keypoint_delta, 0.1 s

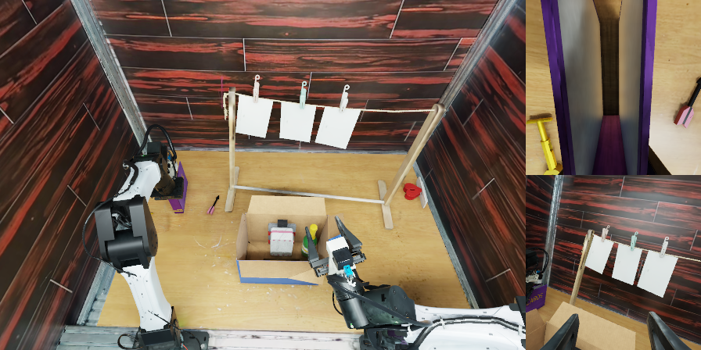R 129 535 284, -30 -27 92, 95 -21 25, 65. L -310 800 547, 0 97 25, 100 -1 5, 44. Camera 893, 0 78 63, 100 0 0

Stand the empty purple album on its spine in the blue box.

R500500500496501499504499501 L498500502486501499513501501
